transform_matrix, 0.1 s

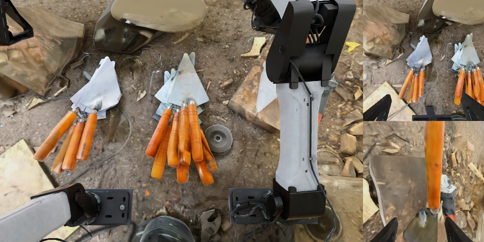R 492 -317 159, -4 -73 -69, -62 -52 59, 65. L 272 271 423, 44 -2 -90, 0 -100 2, 95. Camera 59 -4 667, 29 0 -96, -1 -100 0
right matrix: 0.783 -0.621 -0.039 0.492 -0.449 -0.520 -0.726 -0.317 0.431 0.586 -0.686 0.159; gripper: 0.065
left matrix: 0.896 0.000 0.444 0.272 0.010 -1.000 -0.020 0.271 0.444 0.023 -0.896 0.423; gripper: 0.095

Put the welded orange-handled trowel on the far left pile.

right matrix: 0.814 -0.571 -0.105 0.475 -0.429 -0.470 -0.771 -0.325 0.391 0.673 -0.628 0.169; gripper: 0.064
left matrix: 0.896 0.000 0.444 0.272 0.010 -1.000 -0.021 0.271 0.444 0.023 -0.896 0.423
